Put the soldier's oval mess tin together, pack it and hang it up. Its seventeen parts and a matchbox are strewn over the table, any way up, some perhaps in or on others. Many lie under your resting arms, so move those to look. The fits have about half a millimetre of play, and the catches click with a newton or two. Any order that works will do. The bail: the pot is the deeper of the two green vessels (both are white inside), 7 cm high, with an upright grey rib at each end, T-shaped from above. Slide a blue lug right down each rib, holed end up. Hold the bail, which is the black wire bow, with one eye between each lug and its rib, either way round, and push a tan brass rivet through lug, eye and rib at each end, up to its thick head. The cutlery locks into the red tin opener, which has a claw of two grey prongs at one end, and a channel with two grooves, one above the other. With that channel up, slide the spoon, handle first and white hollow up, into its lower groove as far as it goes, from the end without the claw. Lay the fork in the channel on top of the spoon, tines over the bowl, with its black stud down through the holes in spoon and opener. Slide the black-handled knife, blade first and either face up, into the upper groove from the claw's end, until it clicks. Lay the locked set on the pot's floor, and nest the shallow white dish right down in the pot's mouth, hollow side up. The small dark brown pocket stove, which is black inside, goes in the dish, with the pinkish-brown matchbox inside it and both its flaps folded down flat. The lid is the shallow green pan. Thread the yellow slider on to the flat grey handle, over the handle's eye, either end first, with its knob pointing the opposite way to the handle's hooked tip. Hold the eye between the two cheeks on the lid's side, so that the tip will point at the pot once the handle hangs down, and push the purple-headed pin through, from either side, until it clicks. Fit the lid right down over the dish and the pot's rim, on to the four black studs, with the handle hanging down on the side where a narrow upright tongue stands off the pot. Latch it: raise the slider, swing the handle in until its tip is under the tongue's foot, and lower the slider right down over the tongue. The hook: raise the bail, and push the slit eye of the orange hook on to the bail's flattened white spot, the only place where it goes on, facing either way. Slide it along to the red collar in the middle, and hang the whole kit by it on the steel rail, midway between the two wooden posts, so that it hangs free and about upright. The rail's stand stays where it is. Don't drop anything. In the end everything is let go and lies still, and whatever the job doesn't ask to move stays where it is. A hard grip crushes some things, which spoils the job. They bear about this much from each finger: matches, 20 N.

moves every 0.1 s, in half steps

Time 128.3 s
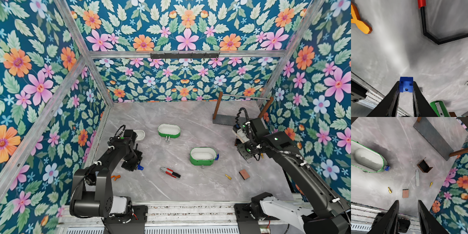C551 R582675338504591541587477543037 L449711331509600501537496593024

R483500498523476476500 L585448513511526485490
R483502498521478477500 L583450513511524485490
R484500500523478476500 L585448513511526485490
R484500500523478476500 L588448514511526485490
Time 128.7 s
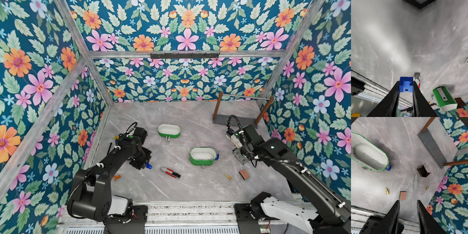C551 R577675336507587549577464552034 L462706332515599502551490586024

R483500498523478476500 L588448514511526485490
R484498500523478476500 L587448513509526486490
R484498500525478476500 L587452513509526486490
R484498500526480478500 L587454513507526486490
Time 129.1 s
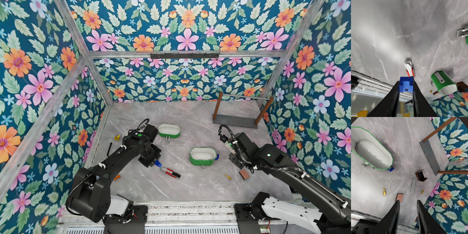C551 R573676335508581558565452559034 L476700333522597504563483576024

R483496498526480478500 L589456512507528484490
R484494500526480478500 L589454512507528484490
R484496500526480478500 L589454512509528484490
R484496500526480478495 L591454512509530484490
